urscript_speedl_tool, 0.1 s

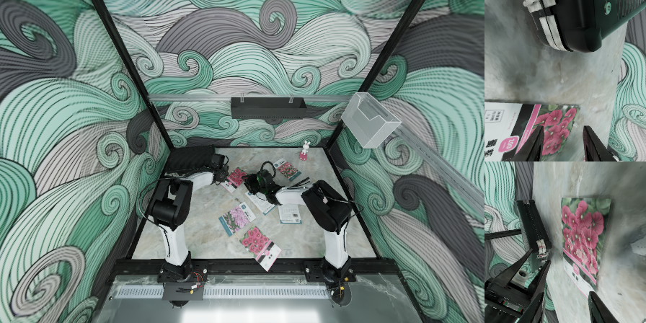R 14 728 469, -64 48 60, 34 88 -34, 39. L -104 731 535, 16 76 63, 18 -65 74, 38. Camera 795, 0 77 64, 100 0 0

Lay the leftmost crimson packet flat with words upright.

speedl(in_tool([0.001, 0.009, 0.008, 0.00, 0.00, 0.00]), a=5) # right
rq_move(147) # right
speedl(in_tool([0.006, -0.010, 0.006, 0.02, 0.02, -0.03]), a=5) # left
rq_move(148) # left
